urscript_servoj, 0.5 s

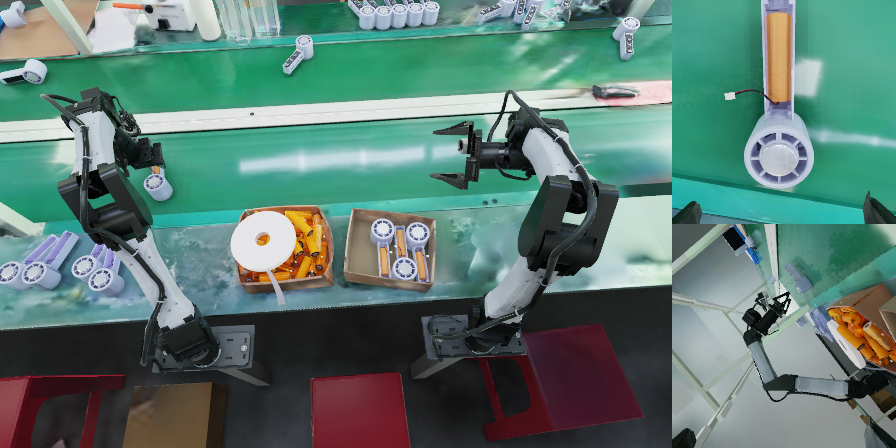R joints -14 101 79 -65 -76 38, 357 -231 238, 25 94 -23, -61 -3 -79, 91. L joints 23 131 122 -70 3 10, 453 495 109, 18 4 -98, 22 -98 0, 88. Camera -151 3 899, 46 0 -89, -4 -100 -2
servoj([-0.2498, 1.7687, 1.3732, -1.1323, -1.3352, 0.6719]) # right
rq_move(3) # right
servoj([0.4006, 2.2879, 2.1257, -1.2294, 0.0444, 0.1808]) # left
rq_move(11) # left

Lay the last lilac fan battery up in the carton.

rq_move(2) # right
servoj([0.4101, 2.2898, 2.0965, -1.2300, 0.0451, 0.1828]) # left
